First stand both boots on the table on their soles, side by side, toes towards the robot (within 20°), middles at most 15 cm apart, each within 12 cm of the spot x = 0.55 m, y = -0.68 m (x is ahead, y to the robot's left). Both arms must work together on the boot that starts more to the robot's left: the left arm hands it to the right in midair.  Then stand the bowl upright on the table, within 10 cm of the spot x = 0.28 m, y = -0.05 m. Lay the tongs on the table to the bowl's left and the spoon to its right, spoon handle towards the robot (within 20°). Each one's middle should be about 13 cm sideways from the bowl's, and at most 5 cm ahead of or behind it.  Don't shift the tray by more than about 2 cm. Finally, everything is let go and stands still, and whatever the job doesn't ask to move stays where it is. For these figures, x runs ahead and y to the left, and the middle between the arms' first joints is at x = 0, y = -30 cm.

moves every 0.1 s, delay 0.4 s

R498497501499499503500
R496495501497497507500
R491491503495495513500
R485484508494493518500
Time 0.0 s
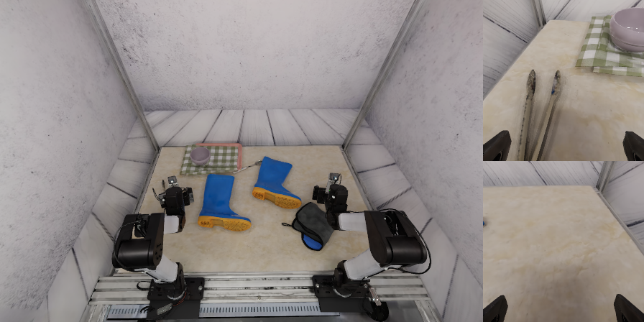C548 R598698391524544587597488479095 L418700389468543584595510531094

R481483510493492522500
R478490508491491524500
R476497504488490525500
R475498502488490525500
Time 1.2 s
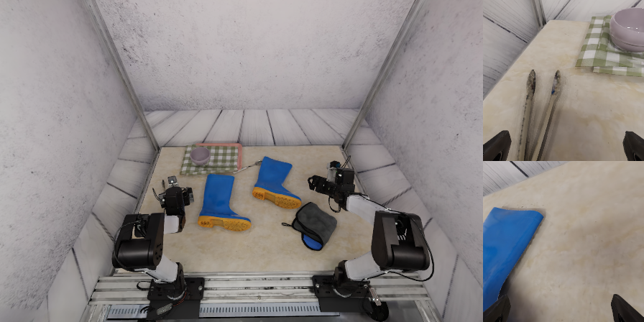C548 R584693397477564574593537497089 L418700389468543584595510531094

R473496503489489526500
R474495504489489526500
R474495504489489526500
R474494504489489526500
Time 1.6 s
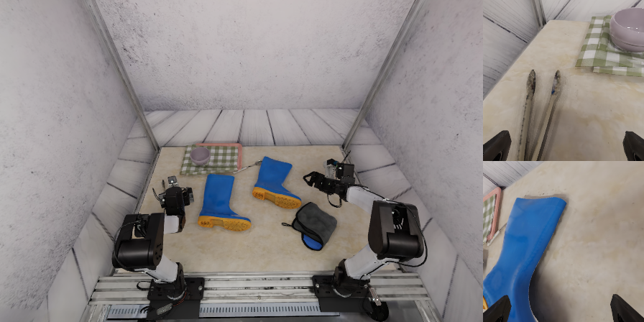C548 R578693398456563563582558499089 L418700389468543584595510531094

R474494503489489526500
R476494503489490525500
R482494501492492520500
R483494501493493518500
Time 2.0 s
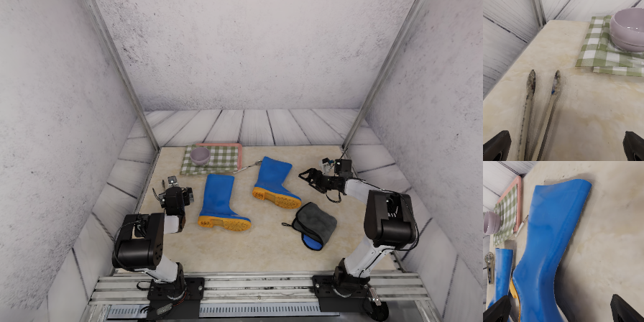C548 R572694400439558553569573499089 L418700389468543584595510531094

R484494501494493517500
R486494503494493516500
R488495503495494514500
R489495503496494513500
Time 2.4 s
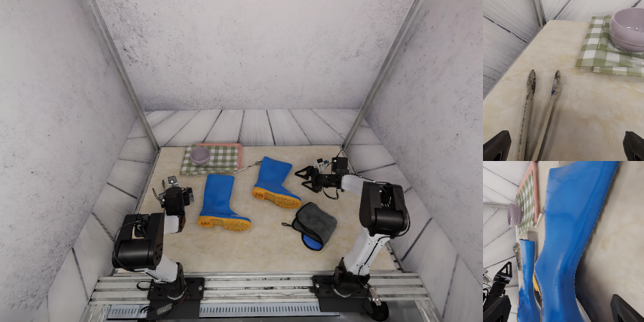C548 R566694402423548542551586496089 L418700389468543584595510531094

R489496502496494513500
R489497504497494513500
R490497503498495511500
R492495503499496508500
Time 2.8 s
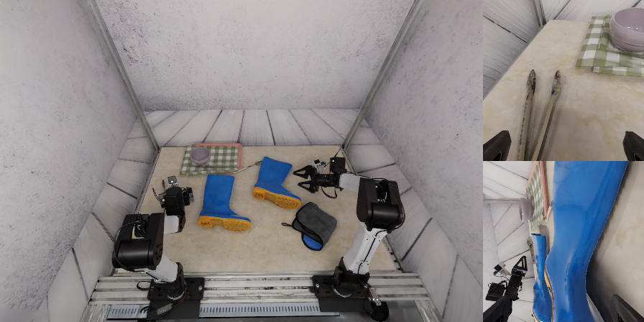C548 R563695402416541536541591491089 L418700389468543584595510531094

R494492502501496506500
R495492502501497504500
R496494502501497504500
R496496502501497503500
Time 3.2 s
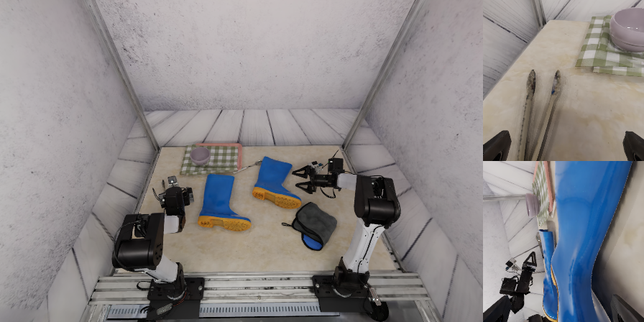C548 R561696403412535532533594488089 L418700389468543584595510531094

R497497502501498502500
R498498500
hold
hold
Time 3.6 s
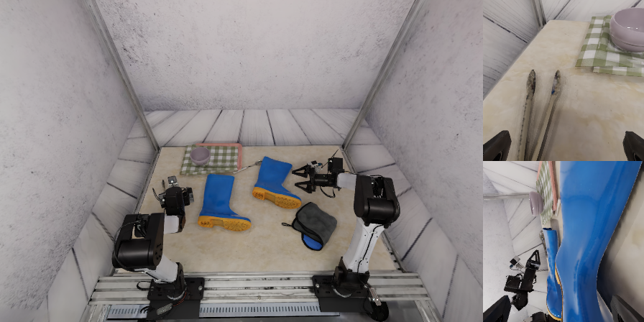C548 R561695403411533531531595490089 L418700389468543584595510531094

hold
hold
R494512502 L505494498498498498500
R488523503 L509488495495495495500
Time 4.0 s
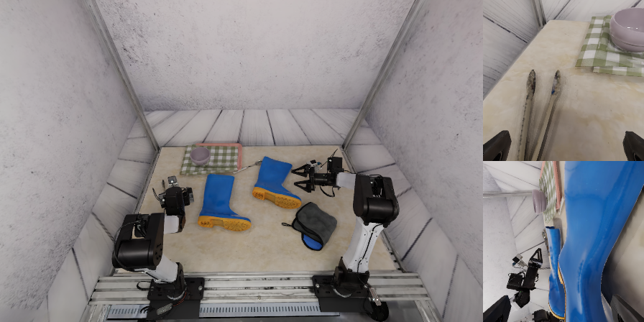C548 R560694403410531530530595490089 L418700389468543584595510531094

R484531504 L520481490492491492500
R484536502 L527474487491487489500
R490528503 L521484484490487490500
R492519506500503499500 L519497476485484490500
R492513508501503498500 L520504470482482490500
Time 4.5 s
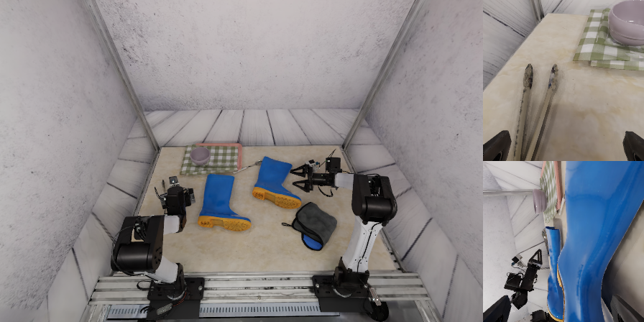C548 R557698404409530529529595492089 L422698388469548582595508531094

R493511507501503498500 L516502473485484492500
R490511507500503498500 L520497473486484491500
R488509508499504498500 L519498471485482491500
R489508507499504497500 L515497475487483492500
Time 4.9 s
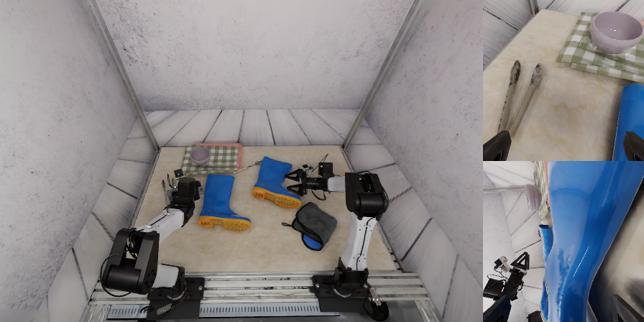C548 R552704405408529528528596491089 L433692385468558575592500539094

R487507509499504497500 L520500473486483492500
R486507510499504497500 L520504469483482492500
R489507511500505498500 L516503472485484494500
R489505512500505498500 L520500472485484494500
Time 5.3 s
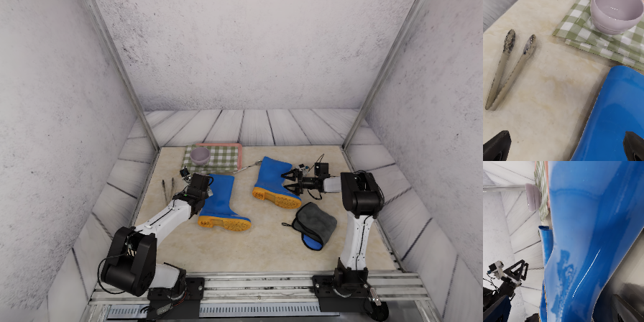C548 R547705406408529527528596492089 L444689381470569566588494547094

R491503513501505498500 L522501469484483492500
R494502512501505498500 L519502473486486493500
R498502511501504498500 L524503470485486492500
R501502509501504498500 L525503468483485491500
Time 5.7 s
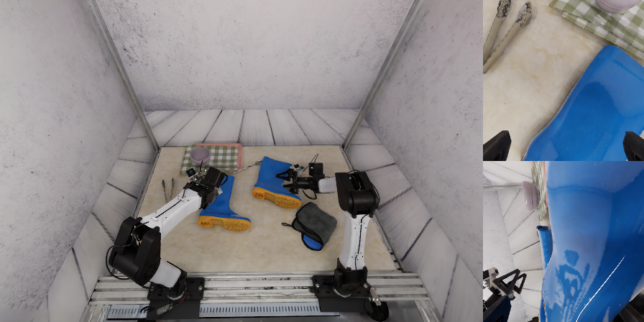C548 R542706406408530526528595490089 L453689375470579553581492559094

R503503509501504497500 L522502472485487493500
R503503507501504497460 L525503471484486492500
R503503507501504498460 L525504468483485492500
R503501506502503498460 L522503472484487494500
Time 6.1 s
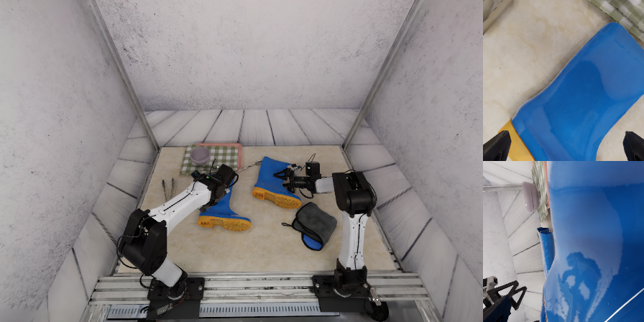C548 R540706408408530527528595490089 L463688370473587540572491568094

R502499506503502499460 L522504472485488494500
R502497505503502499460 L518504472485488495500
R502498504503501499473 L517504474486489495500
R503502501502501498475 L515504476487490496500
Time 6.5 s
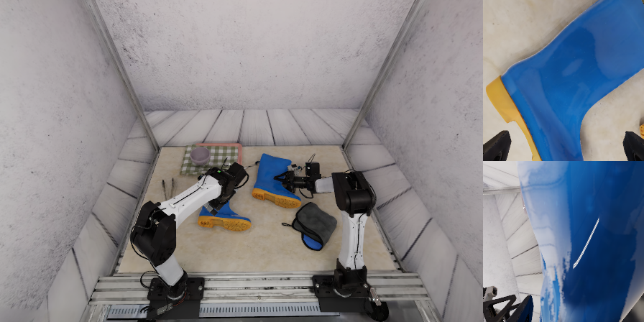C548 R540708408409532528529595488041 L474689365480594529564490576094

R503502501502501498475 L506503481490493499500
R502502501502501498475 L504505483490494500500
R502502501 L502506485491495500500
R502502501 L503507486491495500500
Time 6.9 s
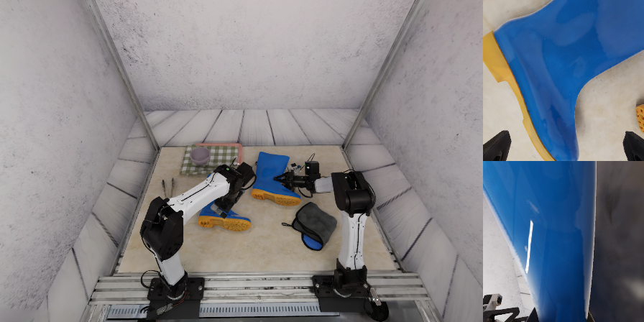C548 R539706409409530528528595489026 L481689361486597519557492582094

R502502501 L503506486492495500500
R502502501 L503506487492496500500
R502502501 L503506488493496500500
R502502501 L503506488493496500500
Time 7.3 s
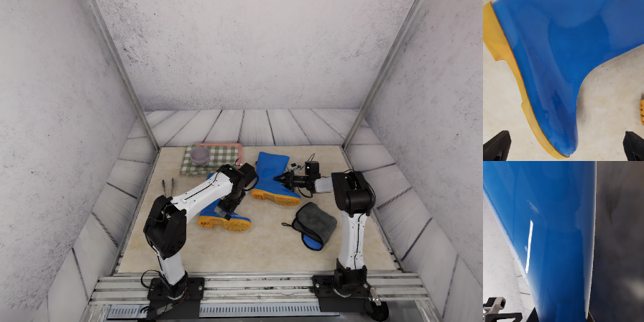C548 R539706409409530528528595489026 L485691358490599513552494585094

R502502501 L501505490494497501500
R502502501 L499504491495498502500
R502502501 L497503492495498503500
R502503501 L496502492496499503500
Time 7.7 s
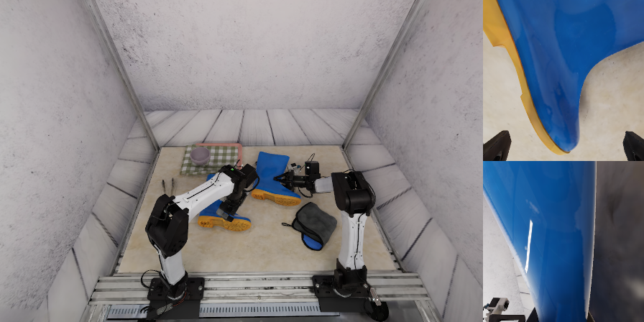C548 R539706409409530528528595490026 L487693356493599509549496587094

R502503501 L496502492496499503500
R502503501 L496502492496499503500
R502503501 L495502493496499503500
R502503501 L496501494496499503500
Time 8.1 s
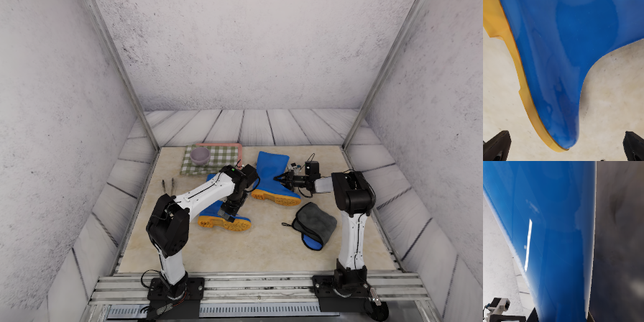C548 R539706409409530528528596491026 L488693356494600508548496588094

R502503501 L497499496498500502500
R502503501 L498498498
R502503501
R502503501
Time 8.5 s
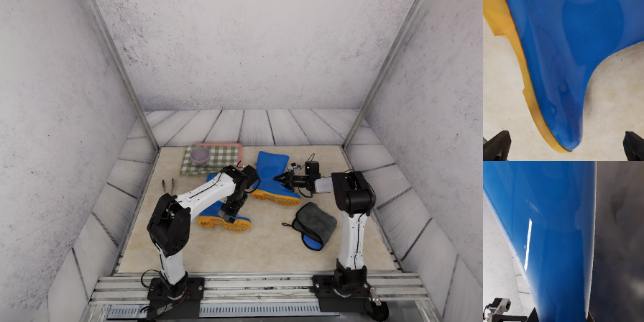C548 R539706409409530528528596492026 L487694355492600505547500588094

R502504501
R502504501
R504497502 L498512503
R505490503 L496524506501502500500
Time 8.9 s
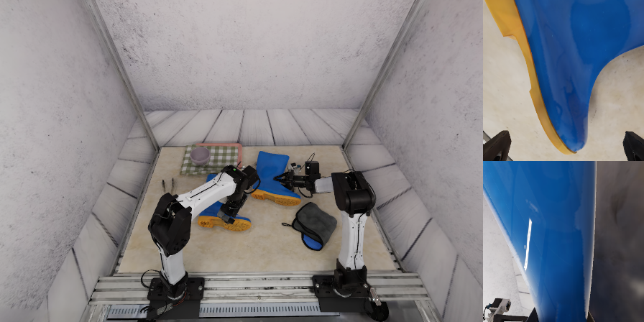C548 R539706409409530528528596492026 L487694354491599503547501588094

R507477505 L494536506
R510464507 L495541505
R512453509 L497541508
R513442511499501503490 L497541510
R512432511504504500490 L498534510
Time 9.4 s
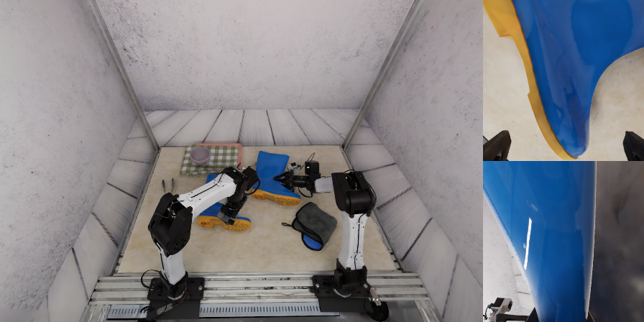C548 R539705408409531528530595492026 L487697354490599503548502588094

R507422509509506498490 L498528509
R497427502508502502490 L499518508
R495424502510502503490 L498512506
R495426502510502501490 L497509504
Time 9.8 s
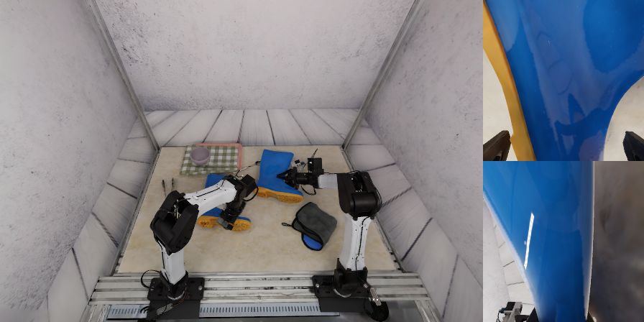C548 R546702412416542536540591489026 L485709354490599503549503587094

R500426503512505499490 L495509502
R503419505514506498490 L494508501
R497425506513502503490 L494508500
R500426507514503502490 L495507500
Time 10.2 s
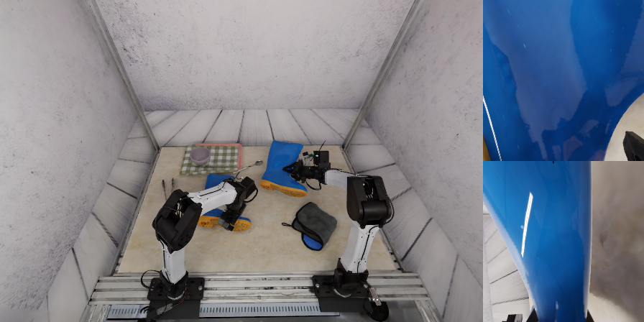C548 R551693414426548547551586492026 L486712355492600505549500587094

R504428509516504501490 L497504501
R512428509518506499490 L499502501
R516423512521507498490
R507427510519503503490
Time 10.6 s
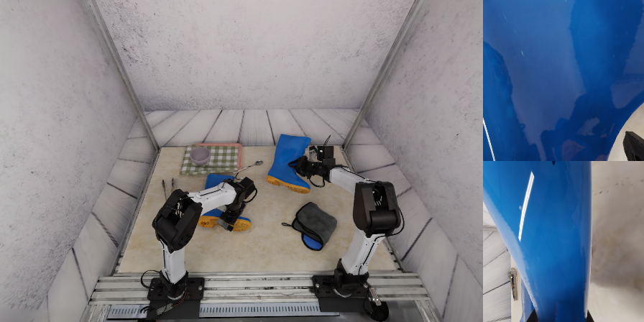C548 R557684416440555559564576494026 L485713355491600504549501587094

R511430511519504502490
R514433512520505501490
R520433514523506499490 L499500500500500500460
R525431515526507497490 L499500500500500500460
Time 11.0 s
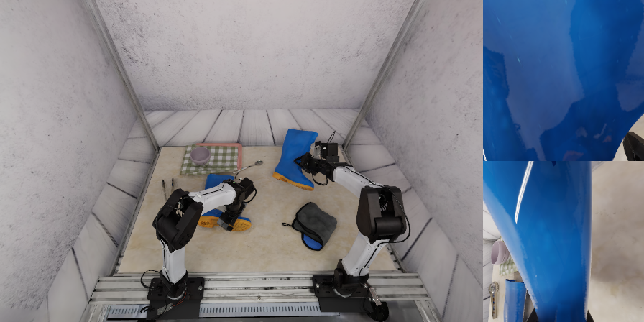C548 R566678417456557569576565494026 L485714355491600504549501587094

R527431516528508496490 L500500501501500500476
R527432517529508495490 L500500502501500500476
R526433518530507495490 L500500502501500500476
R527432519532507494490
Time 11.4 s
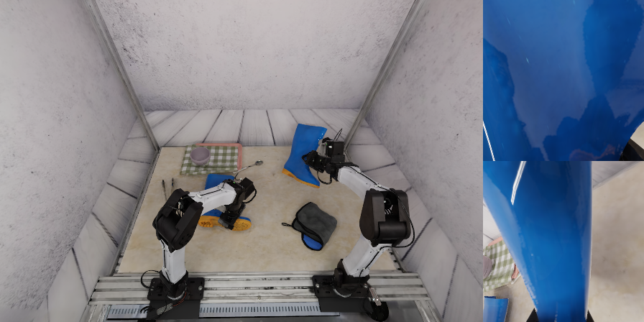C548 R576675419471557577584554492026 L485714355491600504549501587077

R528430520534507494490
R514429518531503499490
R500428516528498504490
R488430515525495507490
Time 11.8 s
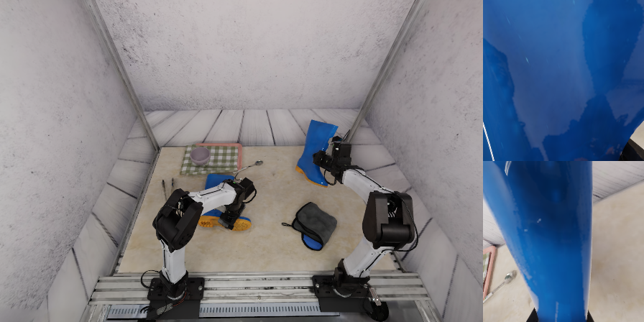C548 R590675421491553584591538486026 L485714355491600504549501587077

R497432516528497504490
R509434518530500499490
R522434519534503495490
R530436521535506492490
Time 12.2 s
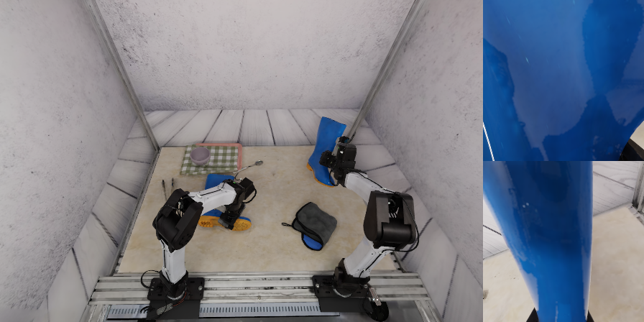C548 R598673423502546589594529483026 L485714355491600504549501587077

R530439523535506492490
R516443521531502495490
R510444519531499496490
R507442517531498497490
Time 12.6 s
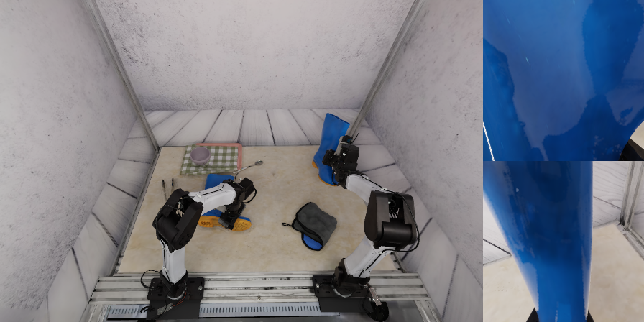C548 R606670424513536592596519479026 L485714355491600504549501587077

R507441517531498497490
R506442516530497498490
R502444514528496500490
R498445513527494502490
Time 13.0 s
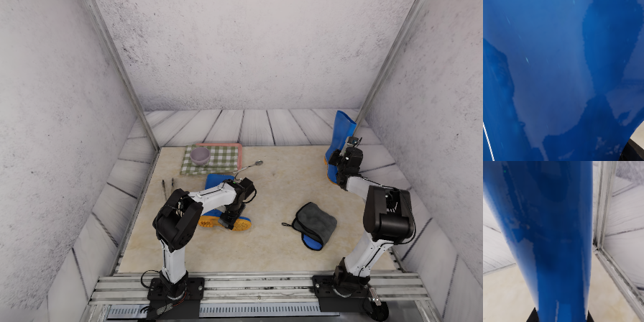C548 R615671427525526593596508472026 L485714355491600504549501587077

R495447512526492503490
R494448512525492503490
R494450512524491503490
R493451512524491504490
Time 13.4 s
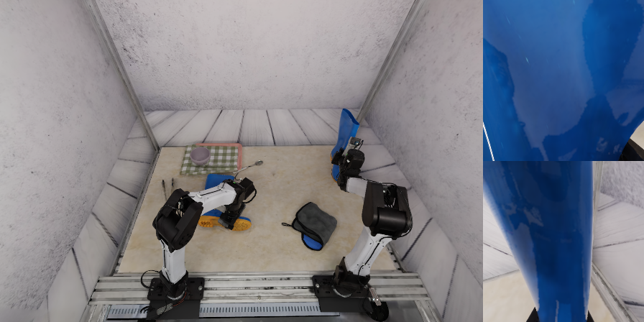C548 R621671428532519593594503467026 L485714355491600504549501587077

R490450512524490504490
R487449512524490505490
R485447512523489505490
R484446511523489505490
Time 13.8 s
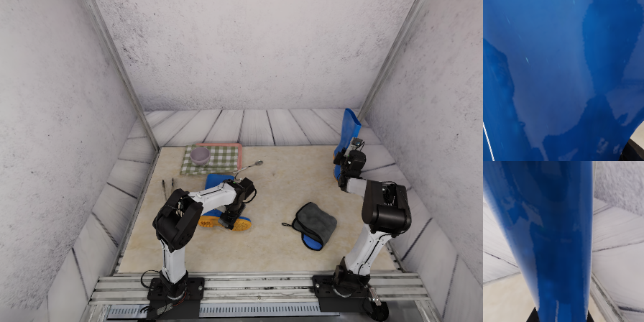C548 R624672429534516593594502465026 L485714355491600504549501587077

R484446511523489505490
R484446511523489505490
R485448511522490505490
R486452510520490504490
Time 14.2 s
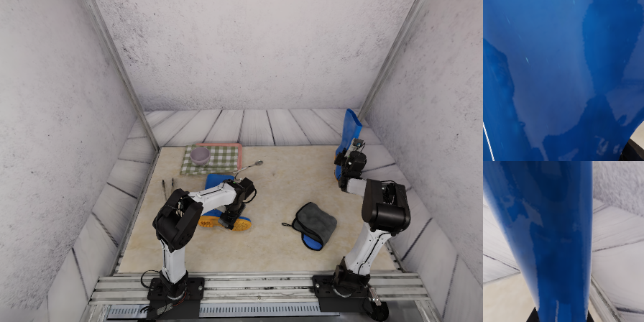C548 R625673429534515593594501465026 L485714355491600504549501587077

R488457508517492503490
R490466505514494502490
R493477502510496501490
R496486500506498500490
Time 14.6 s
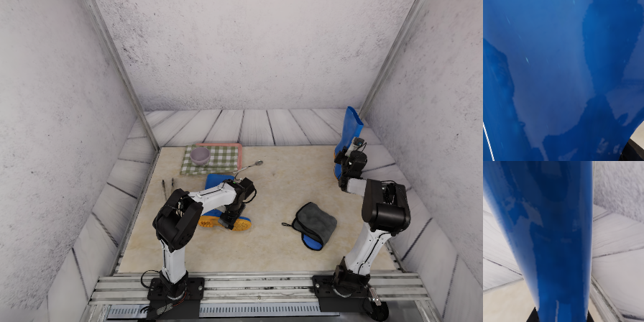C548 R624669430532510594594505468026 L485714355491600504549501587077

R499492499
R500496499
hold
hold
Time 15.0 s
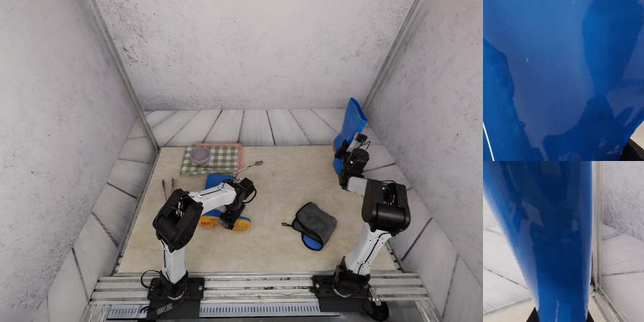C548 R622660432526499597596512475026 L485714355491600504549501587077

hold
R501513499498500500490
R501526499
R501539499497499501490 L500495501
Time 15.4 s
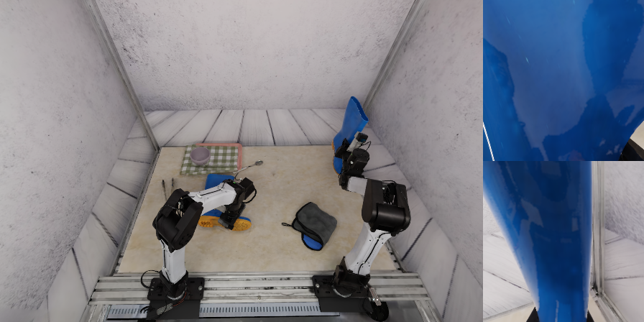C548 R622659432525497597596512475026 L485714355491600504549501587077

R500554499495498502490 L500490499
R500567499492498503490 L501481497
R500570498491498503490 L501472495
R500562497492498503490 L501463494
R500553496494498502490 L502454495
R500544496496498502490 L506448498506504495490
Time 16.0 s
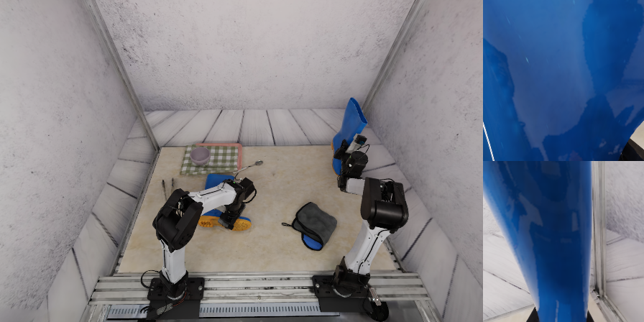C548 R621666432524496597596512476026 L485714355491600504549501587077

R501539495498499502490 L508445498509507492490
R500538495497499502490 L509444498511512489490
R500538494497499502490 L511445500512515487490
R499533494496499501490 L515449505513517486490
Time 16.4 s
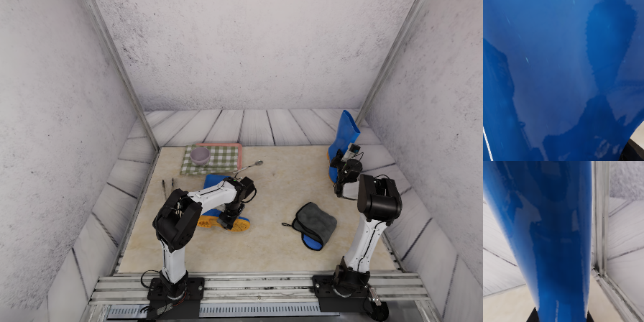C548 R622679433523502597597513477026 L484709353488599501549505587077

R500528494496500501490 L518453508514518486490
R500524494496500501490 L522457513515519486490
R500522494496500501490 L527458519516519484490
R500523494495500502540 L531459524517519483490
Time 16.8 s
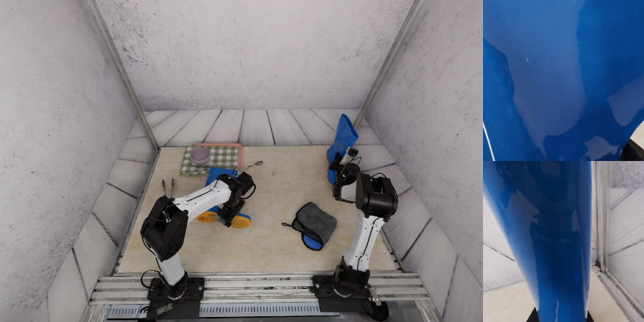C548 R622684433522500598597513478026 L485699353496600508557496582077

R500525494494500502540 L534458528518520481490
R498524486492500502535 L537457532520520480490
R496535479485500504505 L538455536521519479490
R493533468477499506500 L539455538522519478490
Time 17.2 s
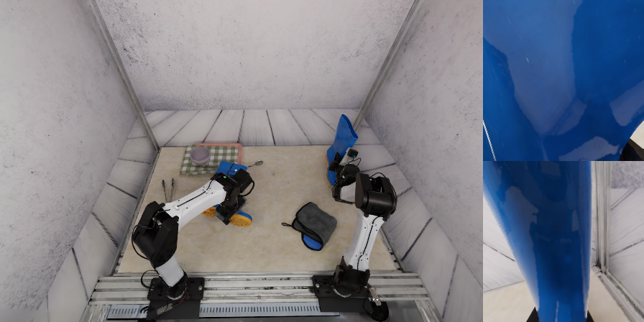C548 R621683433522498598597513479032 L488695354506599513571487569077

R491517461474497506500 L540455539522519478490
R493509469477497506500 L535457534520515480490
R492513472480497506500 L536458535520515480490
R489530472478496507500 L538459536520517480490
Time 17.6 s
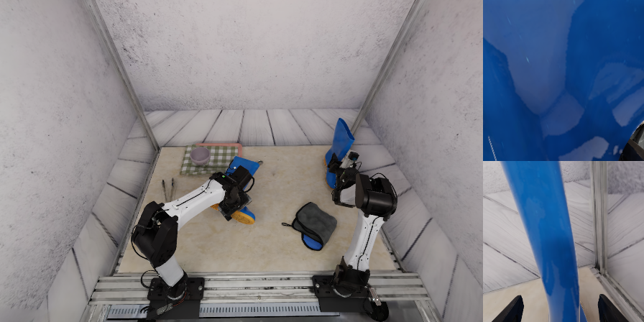C548 R621685427522498598597513479067 L494693359519597517579475555077

R482537467475495509500 L539460537520517480490
R479523465476494510500 L539460537520516480490
R477509465480494510500 L539457536521516479490
R481515473481495508500 L535455533520512481490
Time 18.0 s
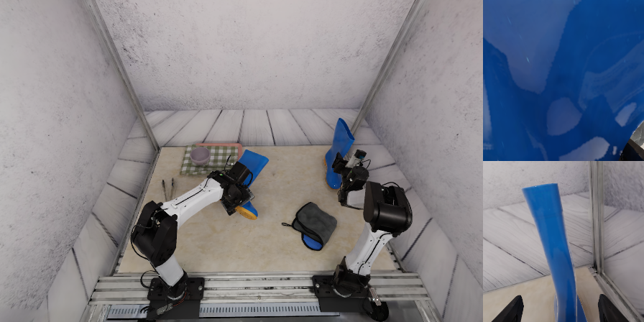C548 R619673420520500598597513480067 L498691364529593520582465545077

R478523475479495509500 L535453533520512481490
R476528476476495510500 L536453534521513480490
R470523473475494511500 L537453536521514479490
R474522477478495509500 L534453534520512481490
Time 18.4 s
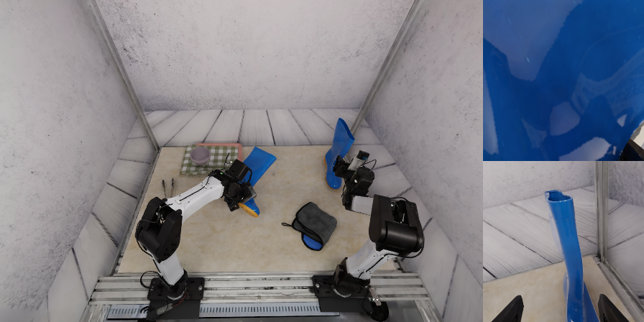C548 R615664409515506599598516485067 L503693369539590520584456532077

R475520478478495509505 L535451533521513480490
R474519480477495509505 L537448534522514480490
R470510478478494509500 L539447535523515478490
R475509481481495508500 L536447533522513480490
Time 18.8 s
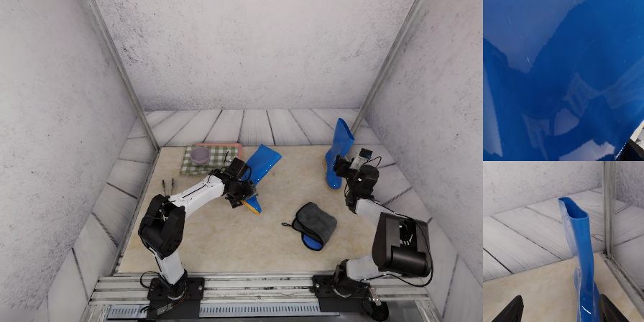C548 R609658404510511599597520488067 L506694373546587520583450524077

R476509481481496508500 L535447532522513479490
R474512482478496508500 L536446533522514479490
R469508480478495508500 L538445535523515477490
R478511481480497506500 L535444532522513479490
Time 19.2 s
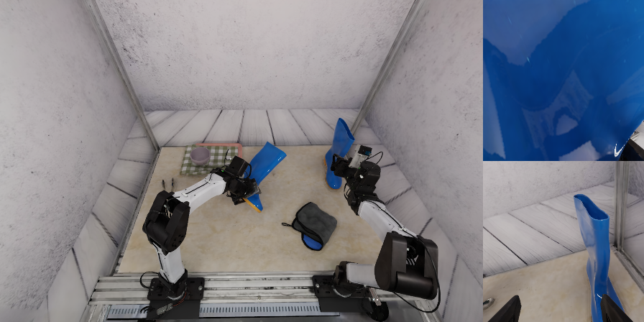C548 R602651400504516599597524492072 L510694376552583519582445515077

R488520483482499504500 L531443527521511481490
R487522484480499505500 L532442527522512480490
R478515483479497505500 L535441530523514478490
R471500482480496506500 L537443533524516477490
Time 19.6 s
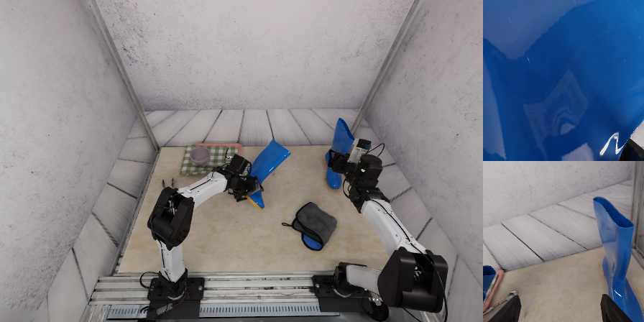C548 R593642397496520598596528498072 L513695380559579518579440508077

R480505482483498504500 L533443530522514479490
R491518483482500503500 L530442525521512481490
R489521483480501503500 L531439525522513480490
R480512484480499504500 L534439527523515478490
